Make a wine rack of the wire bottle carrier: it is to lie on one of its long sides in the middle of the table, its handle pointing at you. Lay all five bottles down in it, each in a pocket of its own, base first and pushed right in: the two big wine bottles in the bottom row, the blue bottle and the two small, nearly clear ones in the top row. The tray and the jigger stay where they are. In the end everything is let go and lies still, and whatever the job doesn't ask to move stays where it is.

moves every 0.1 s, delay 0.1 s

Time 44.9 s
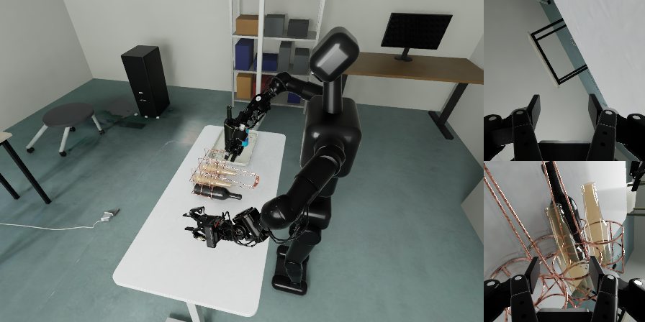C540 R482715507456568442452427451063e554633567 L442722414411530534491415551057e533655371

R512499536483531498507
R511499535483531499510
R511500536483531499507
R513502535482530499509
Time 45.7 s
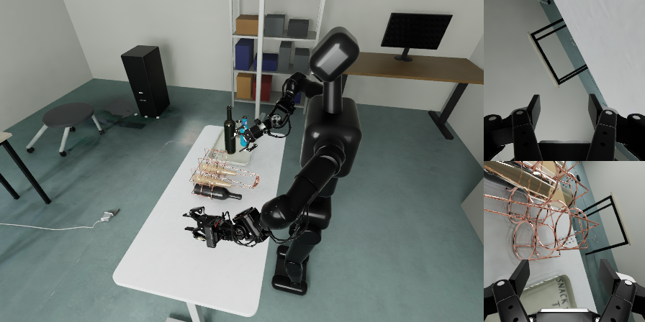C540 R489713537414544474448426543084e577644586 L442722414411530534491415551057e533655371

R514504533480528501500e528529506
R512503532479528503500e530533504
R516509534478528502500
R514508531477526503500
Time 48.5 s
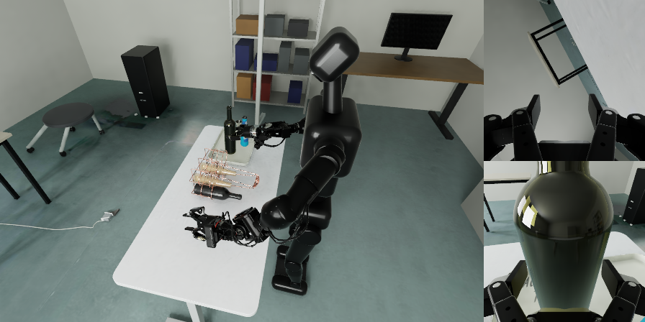C540 R478721578413531538540499592081e596695558 L442722414411530534491415551057e533655371

R499500498500500500460
R500500499500499500460
R500500499500500500460
R500500500500500500460
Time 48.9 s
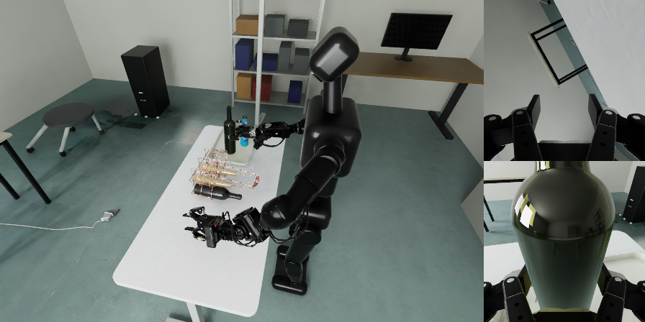C540 R478721578413531538540500592071e595695558 L442722414411530534491415551057e533655371

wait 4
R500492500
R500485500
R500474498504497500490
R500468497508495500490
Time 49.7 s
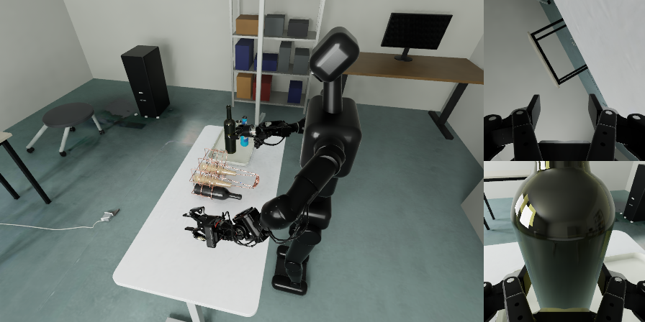C540 R478718577413533537539499592071e596695559 L442722414411530534491415551057e533655371

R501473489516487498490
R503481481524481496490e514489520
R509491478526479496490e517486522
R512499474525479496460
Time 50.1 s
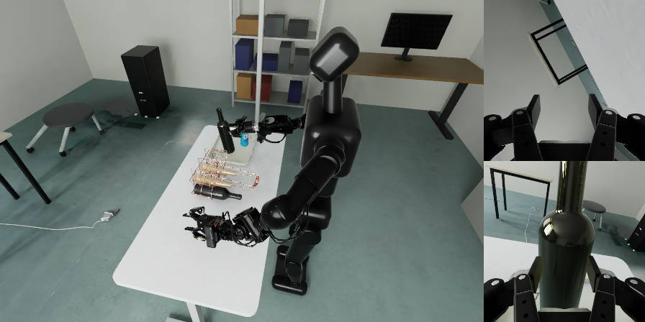C540 R479709570407527526518473595047e599691566 L442722414411530534491415551057e533655371

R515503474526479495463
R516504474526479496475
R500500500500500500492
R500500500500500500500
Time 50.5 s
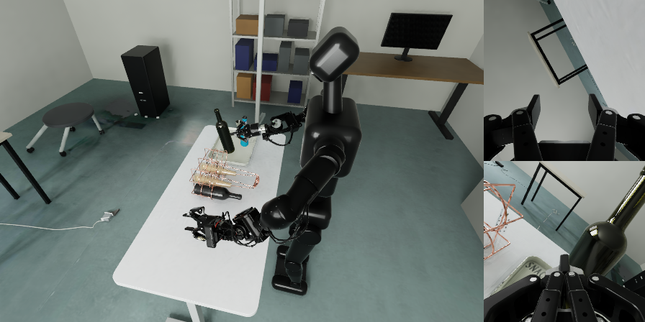C540 R484710561404527509493446584000e604684575 L442722414411530534491415551057e533655371

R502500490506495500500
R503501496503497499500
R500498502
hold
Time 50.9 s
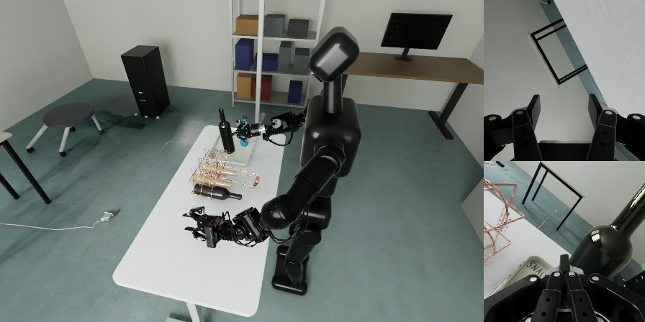C540 R484710559404527507490444582000e604684575 L442722414411530534491415551057e533655371

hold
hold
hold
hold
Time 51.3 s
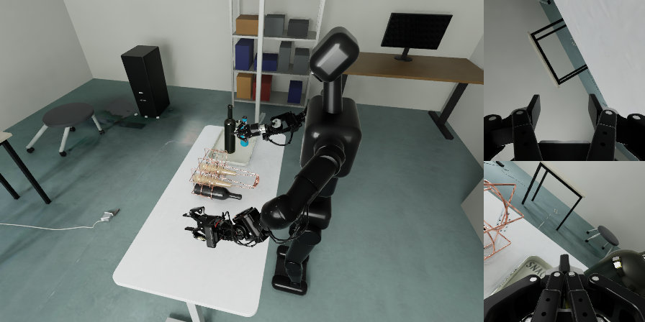C540 R484710559404527507490444582000e604684575 L442722414411530534491415551057e533655371

hold
hold
hold
hold
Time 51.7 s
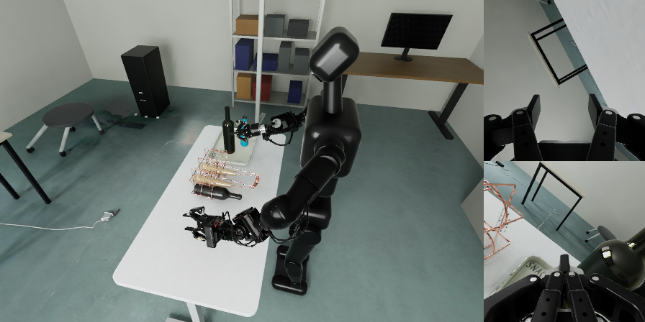C540 R484710559404527507491444582000e604684575 L442722414411530534491415551057e533655371

hold
hold
hold
hold
hold
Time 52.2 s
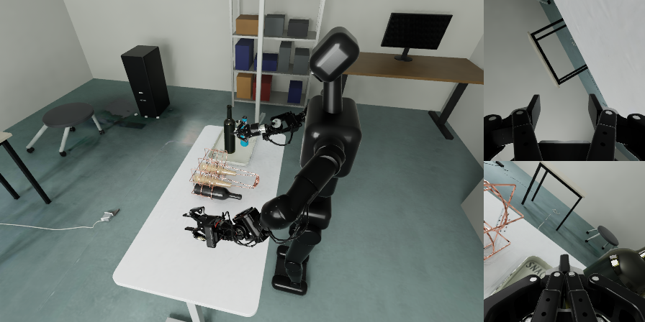C540 R484710559404527507491444582000e604684575 L442722414411530534491415551057e533655371

hold
hold
hold
hold
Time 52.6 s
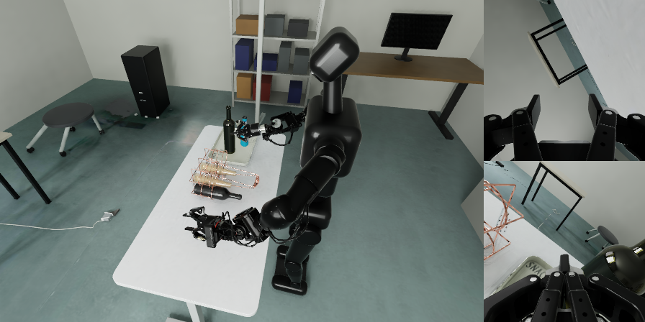C540 R484710559404527507491444582000e604684575 L442722414411530534491415551057e533655371

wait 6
R503501502497503501540
R507501503495506501540
R513505506488512501540
R516507509482516502540
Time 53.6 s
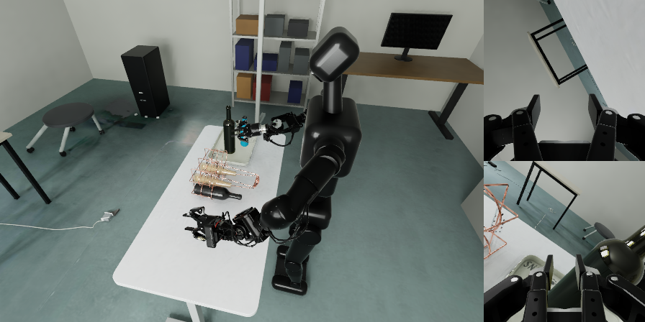C540 R486709562404526513498448585036e605686573 L442722414411530534491415551057e533655371

R518511513477520503540
R518511517474522504531
R513511515475520505515
R509509512478517505505e504522457
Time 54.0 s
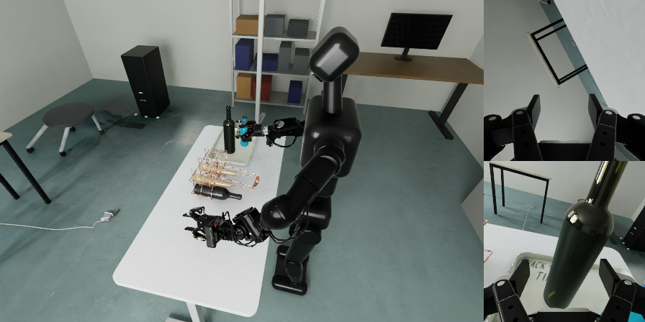C540 R492712569409528532526478594084e610693562 L442722414411530534491415551057e533655371

R504508507485512504500e500518462
R501508501489508503500
R500505499494504501500
R500502500
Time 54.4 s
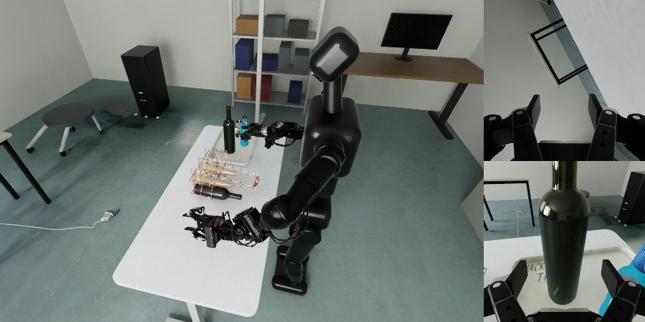C540 R494714572414530540541498591087e611699551 L442722414411530534491415551057e533655371

hold
hold
R500502499
R500502499
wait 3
R494503502
R488505505
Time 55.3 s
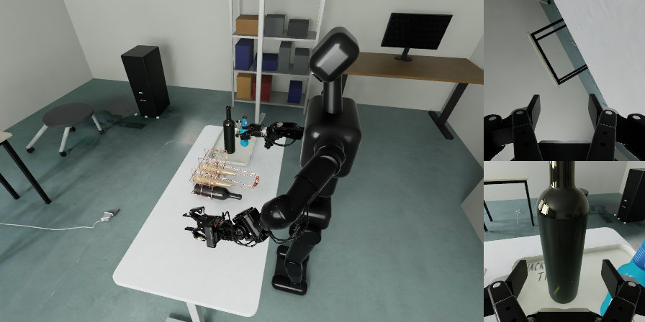C540 R494715572414531541542499591087e609699550 L442722414411530534491415551057e533655371

R480506508
R475507511
R472507512
R472507513
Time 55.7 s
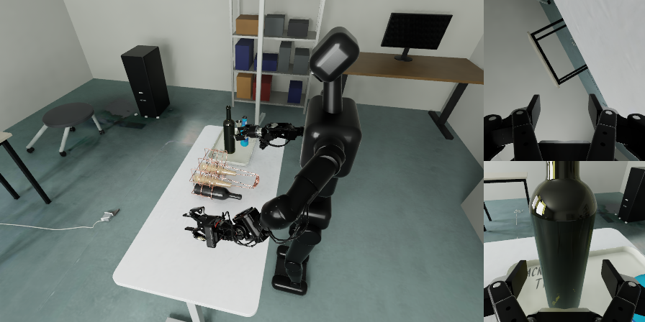C540 R486719576414532540542499591087e603699551 L442722414411530534491415551057e533655371

R478505510
R483503508
R491501503500500500460
R497499501500500500460
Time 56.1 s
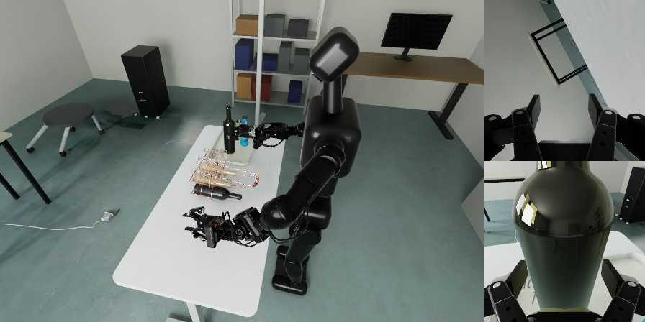C540 R478721579414531540542499591081e595698552 L442722414411530534491415551057e533655371

R499499500500500500460
R500500500500500500460
R500500500500500500460
R500500500500500500460
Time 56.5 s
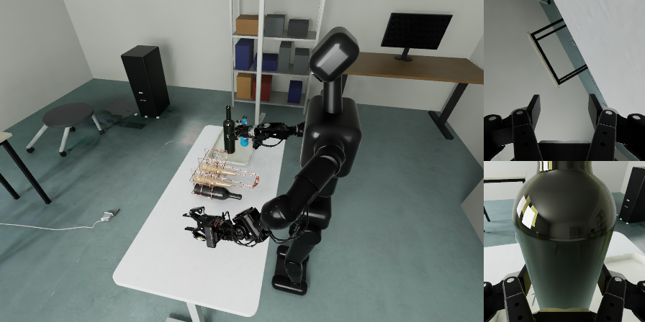C540 R477721579414531540542499591071e594698552 L442722414411530534491415551057e533655371

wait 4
R500492500
R500485500
R499474498504497501490
R499468497508494501490
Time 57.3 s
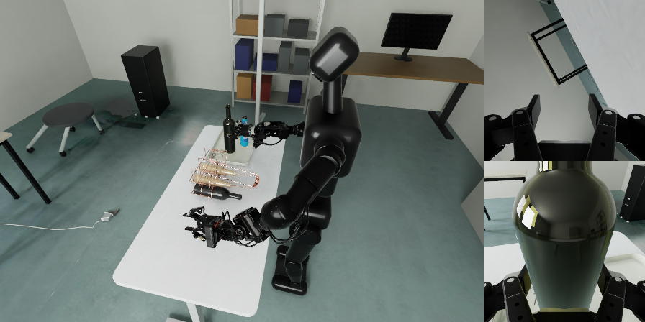C540 R477718579414533540541498591071e595697553 L442722414411530534491415551057e533655371

R502474489518488499490
R505483482525482498490
R509492478527480497490
R511494478528480498490
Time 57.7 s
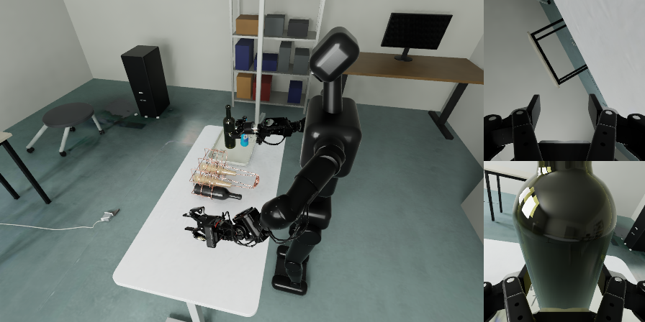C540 R478710572408525529522473594071e599694561 L442722414411530534491415551057e533655371

R514499474527479498490
R516502473527480497490
R519506472528480497490
R521508470527479498490
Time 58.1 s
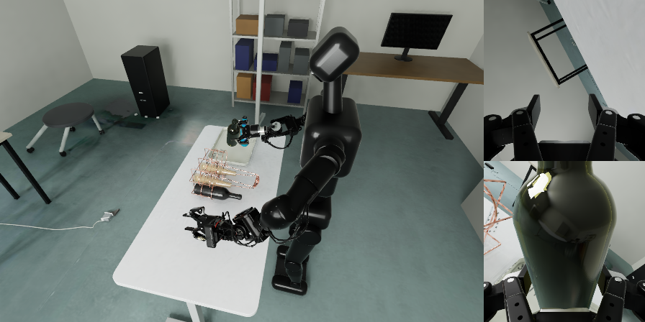C540 R484711560403521509494438578071e605687571 L442722414411530534491415551057e533655371

R524513471527480497490
R526514472527480497490
R527516471526479497490
R528517471526478498490
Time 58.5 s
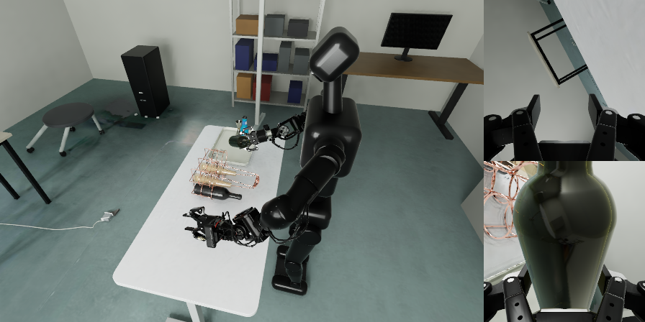C540 R494717546404526488472414543071e608679579 L442722414411530534491415551057e533655371

R528516471526478499490
R527516472525478499490
R527517471524477500490
R527518471524476501490
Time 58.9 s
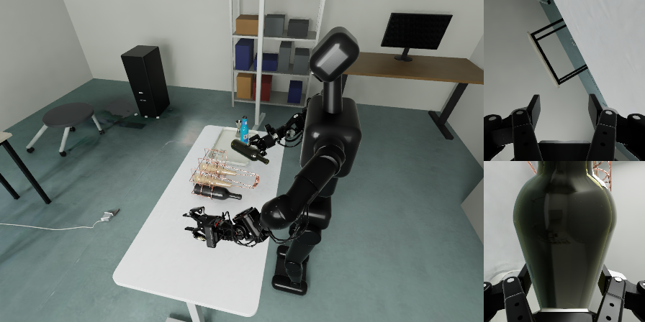C540 R506725533412536468463407497071e608673583 L442722414411530534491415551057e533655371

R525519469522475500490
R523520468521475500490
R514521467518475499490
R507522465515475496490
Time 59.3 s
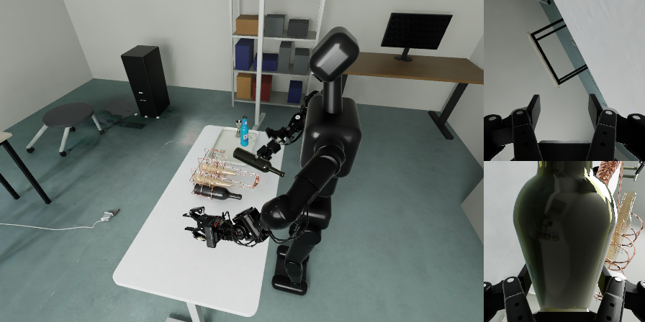C540 R518736519428550452471416455071e603670585 L442722414411530534491415551057e533655371

R496517471511479496490
R490513476508483495490
R490508486505489497490
R492501490502493499490
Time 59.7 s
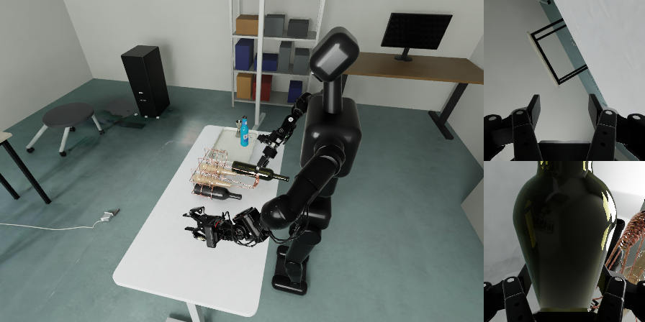C540 R519744509448564443480426435071e592671583 L442722414411530534491415551057e533655371

R495501495501496499490
R496500496
R498500498
Re495497501
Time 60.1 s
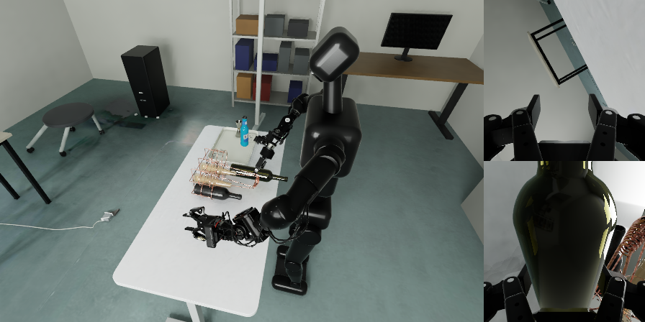C540 R517745507452566442482428433071e588672581 L442722414411530534491415551057e533655371

Re496496501
R497497500
R497497501
hold
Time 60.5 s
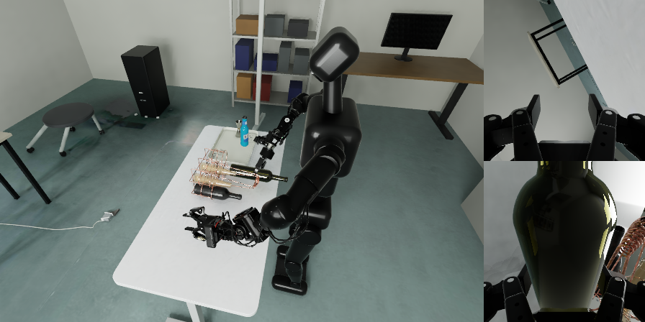C540 R517745506452565442482427433071e587671581 L442722414411530534491415551057e533655371

hold
hold
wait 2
R496501500
R491503500
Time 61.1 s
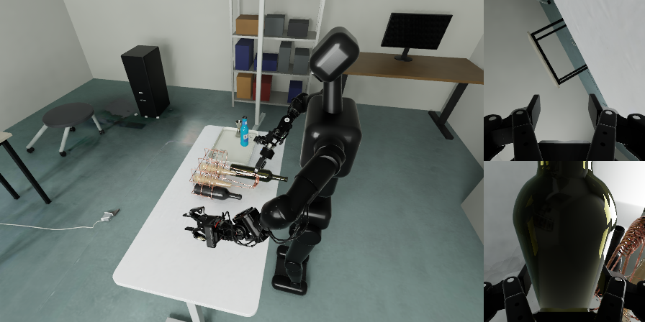C540 R517745507452565442483428433071e586671581 L442722414411530534491415551057e533655371

R488505500501500500490
R487504499
R487502500
R486500501
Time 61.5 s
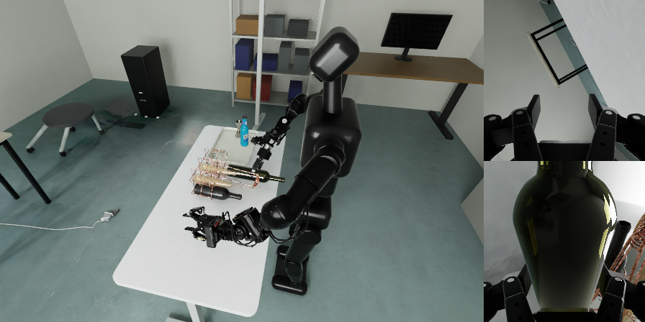C540 R512747507452566442482428433071e583672580 L442722414411530534491415551057e533655371

R485499502
R484499503
R485499503
R486499502
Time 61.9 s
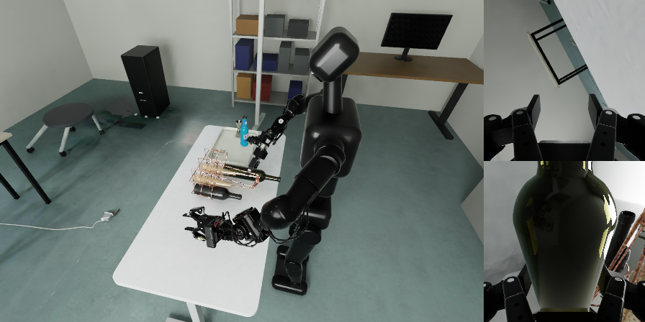C540 R507747509452566442483428433071e580672578 L442722414411530534491415551057e533655371

R491499501
R496499499
hold
hold
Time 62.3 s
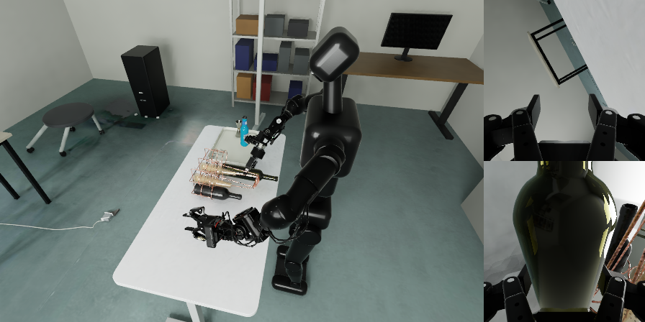C540 R504747509452566442483428433071e579672577 L442722414411530534491415551057e533655371

hold
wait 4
R495500502
R490501503
R484500504
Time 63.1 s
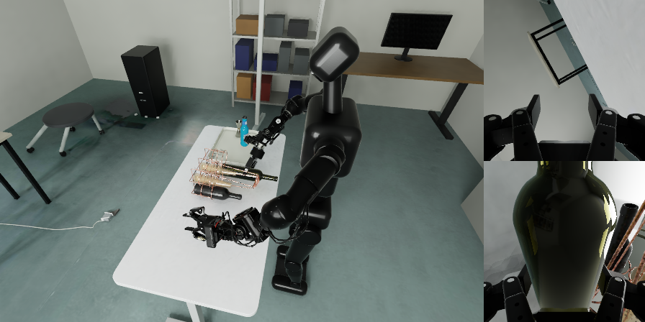C540 R503747509452566442482428433071e578672577 L442722414411530534491415551057e533655371

R481499504
R481498504
R482498504
R483498503
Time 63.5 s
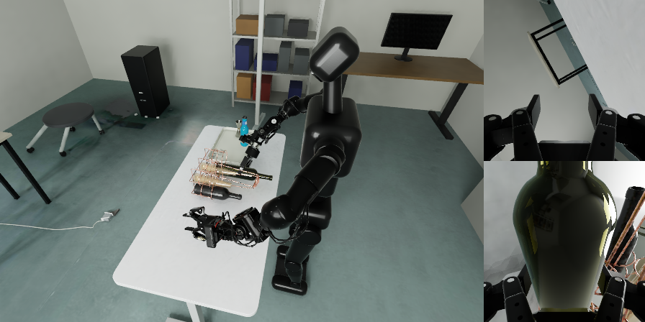C540 R496747511452566442482428433071e574672574 L442722414411530534491415551057e533655371

R482497504
R482499503
R483503504
R486502503
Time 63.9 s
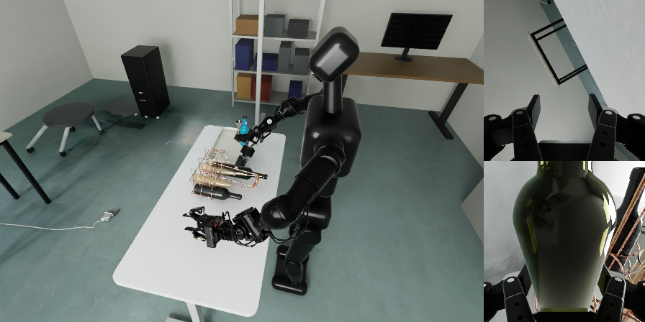C540 R489747513452566442482428433071e569672571 L442722414411530534491415551057e533655371

R489500502
R492500501
R494500501
R498501500
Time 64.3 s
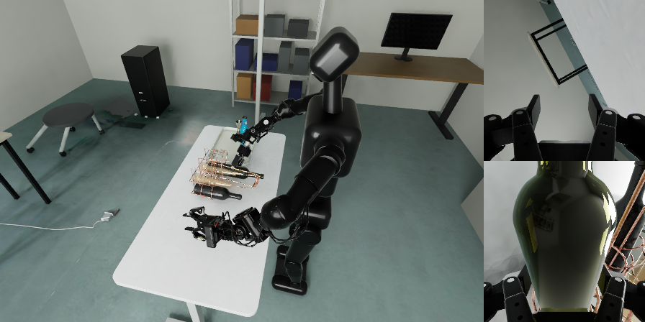C540 R485747514452566442482428433071e566672568 L442722414411530534491415551057e533655371

hold
hold
hold
R500500500500500501514
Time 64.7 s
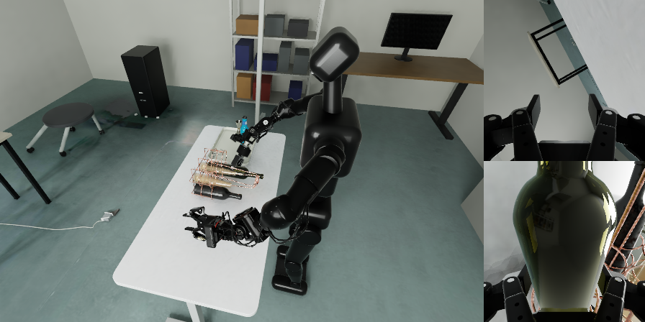C540 R484747514452566442483428433071e566672567 L442722414411530534491415551057e533655371

R500500500500500500510
R501500500500500500508
hold
R501501501
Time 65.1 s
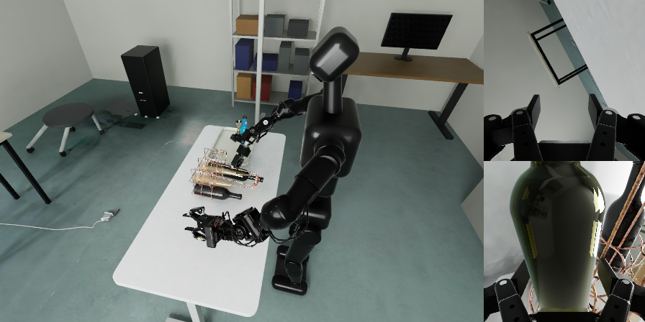C540 R484747513451565442483428433080e566672567 L442722414411530534491415551057e533655371

R501502502
R505496507
R508490511
R515479520500501500508
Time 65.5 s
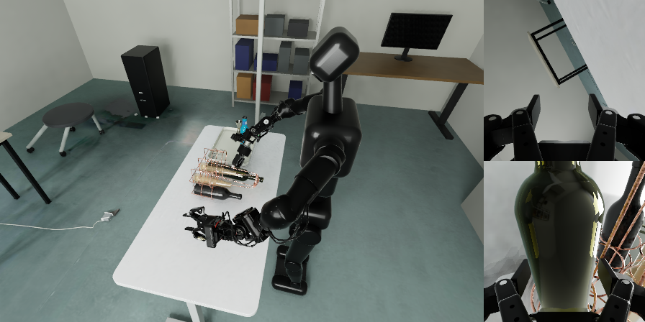C540 R485746515452565442483428433080e568671570 L442722414411530534491415551057e533655371

R521472526499502500508
R520471531492513499505
R517473531485524498500
R520482532482528497500
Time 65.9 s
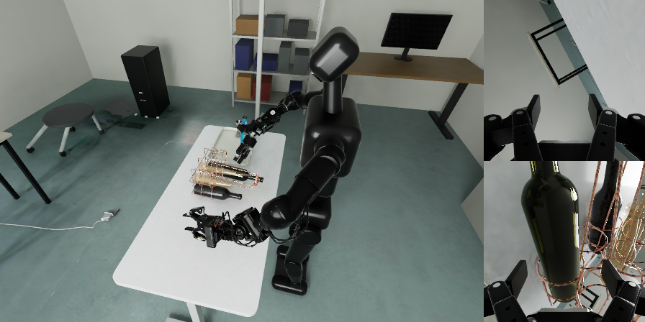C540 R491734524444560443475422443087e578666580 L442722414411530534491415551057e533655371

R522488533481528496500
R522493535480528495500
R521494536479527495500
R521495538478526495500
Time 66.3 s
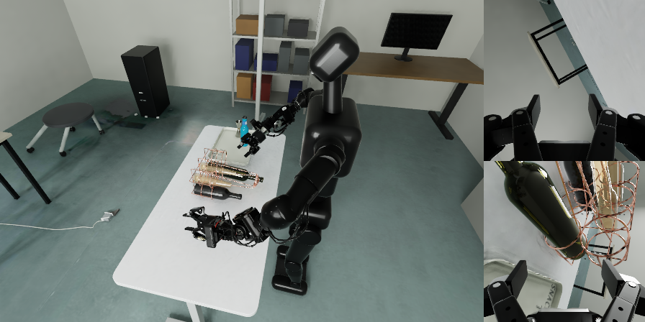C540 R498727538425548454454413484087e596665587 L442722414411530534491415551057e533655371

R520496539478526496500
R520497539477526496500
R520498538476526497500
R520498538477525498500
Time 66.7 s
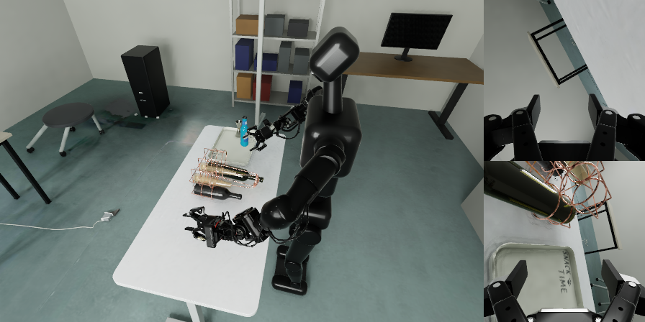C540 R504724555412539471453418533087e609663588 L442722414411530534491415551057e533655371

R520498536476525498500
R518498536475525500500
R517498535476524501500
R516498534476524502500
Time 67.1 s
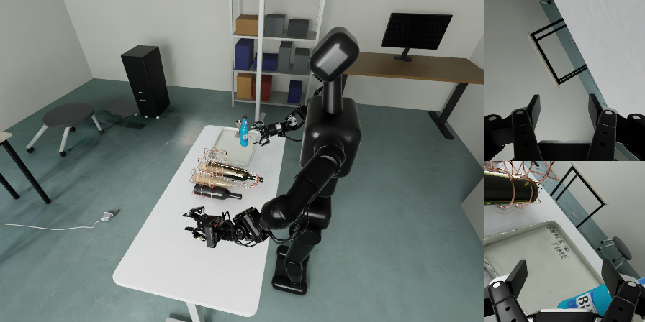C540 R511722571406533492473439574087e618662587 L442722414411530534491415551057e533655371

R514497533475523504500
R511499530474523505500
R509500528475523506500
R503500520478519507500
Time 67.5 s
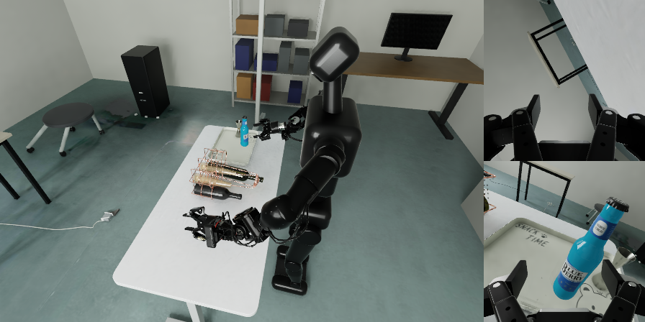C540 R516721586405528515506471595087e623663585 L442722414411530534491415551057e533655371

R499501515480516507500
R498501510486512505500
R498501506491507503500
R498501502495503502500
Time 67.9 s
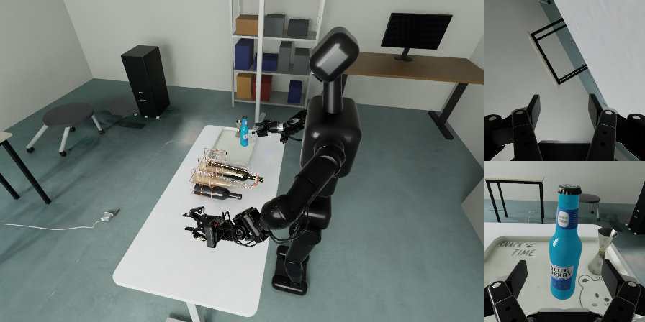C540 R516721592408526528528496596087e624668583 L442722414411530534491415551057e533655371

hold
hold
hold
hold
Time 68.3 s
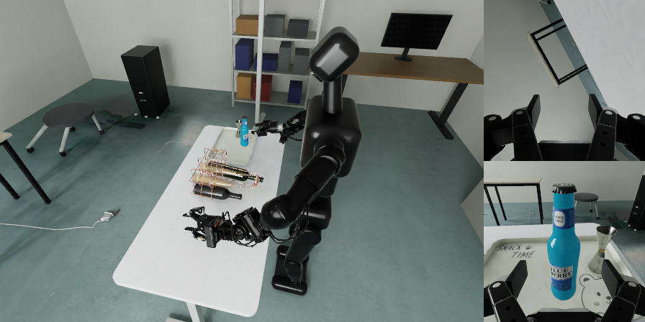C540 R516722592408526528529499596087e623669582 L442722414411530534491415551057e533655371

R495501501
R490502503
R481505506
R475507508
R473506508
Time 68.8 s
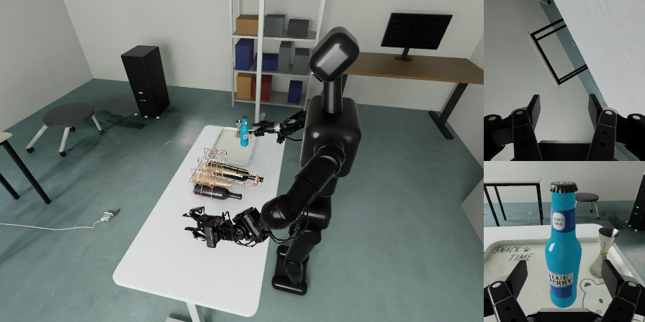C540 R510723594408526528529499596087e620671582 L442722414411530534491415551057e533655371

R474506507
R479505505
R484503504
R492502501499500500460
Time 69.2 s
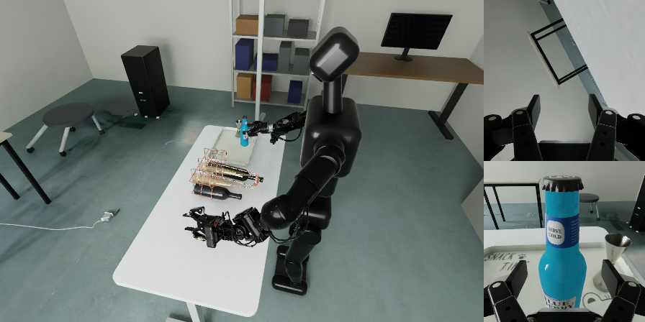C540 R501725597408526529529499596087e613676581 L442722414411530534491415551057e533655371

R498501500499501500460
R500501500500500500460
R500501499500500500460
R500501499500500499460
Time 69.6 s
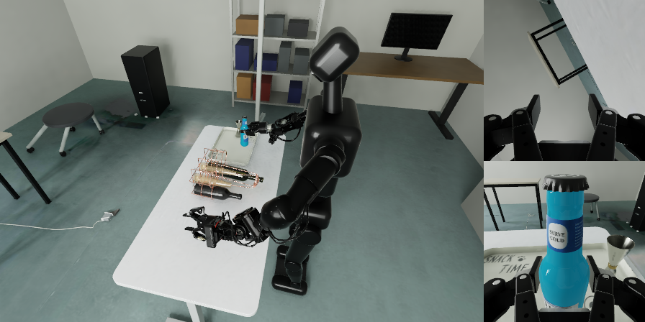C540 R500726597408526529529499596054e612677580 L442722414411530534491415551057e533655371

R500501499500500499460
R500501500500500500460
R501501500
R501500500
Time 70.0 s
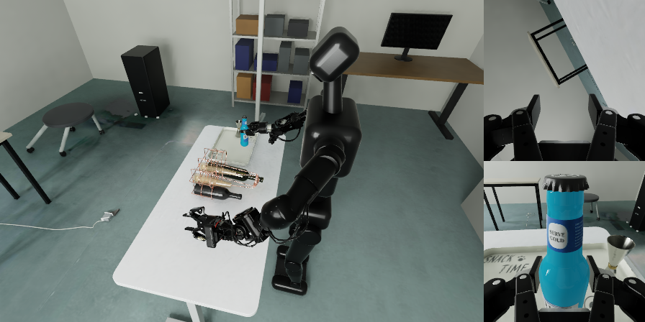C540 R500726597408526529530499596054e612677580 L442722414411530534491415551057e533655371

R500500500
R500500500
R500493500
R500485500
R500474498504497500490
R499465498508494500490
